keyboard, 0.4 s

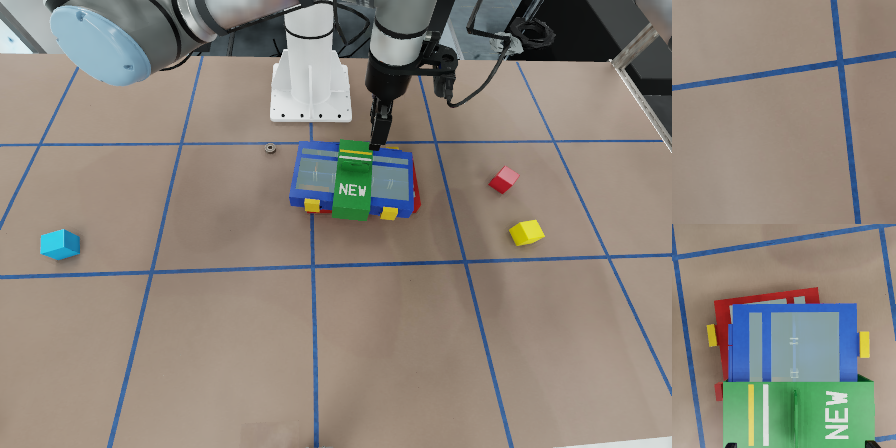R 102 450 420, 0 100 1, -9 1 -100, 88. L 847 481 383, 18 98 9, -98 17 10, 88. Camera 704, 4 91 42, 100 -5 0

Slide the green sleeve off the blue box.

R> a30 f69 w2 i1 j14
